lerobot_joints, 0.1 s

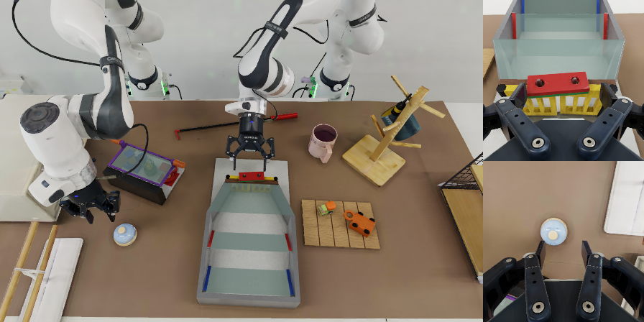R joints 7 24 -7 -91 4 125 -5, 713 -365 134, 14 1 -99, 10 -100 0, 51. L joints -47 11 0 -126 109 144 -135, 546 28 105, 87 -5 -49, -5 -100 1, 88. Camera 1060 -9 886, -58 1 -82, 1 100 1
{"right_j1.pos": 7.1, "right_j2.pos": 23.9, "right_j3.pos": -6.6, "right_j4.pos": -91.0, "right_j5.pos": 4.2, "right_j6.pos": 124.6, "right_j7.pos": -5.2, "right_grip.pos": 58, "left_j1.pos": -47.2, "left_j2.pos": 11.3, "left_j3.pos": 0.1, "left_j4.pos": -126.4, "left_j5.pos": 108.8, "left_j6.pos": 144.1, "left_j7.pos": -134.7, "left_grip.pos": 100}

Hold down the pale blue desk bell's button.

{"right_j1.pos": 7.1, "right_j2.pos": 23.9, "right_j3.pos": -6.6, "right_j4.pos": -91.0, "right_j5.pos": 4.2, "right_j6.pos": 124.6, "right_j7.pos": -5.2, "right_grip.pos": 58, "left_j1.pos": -48.3, "left_j2.pos": 0.9, "left_j3.pos": -1.2, "left_j4.pos": -134.8, "left_j5.pos": 101.2, "left_j6.pos": 143.5, "left_j7.pos": -128.3, "left_grip.pos": 100}
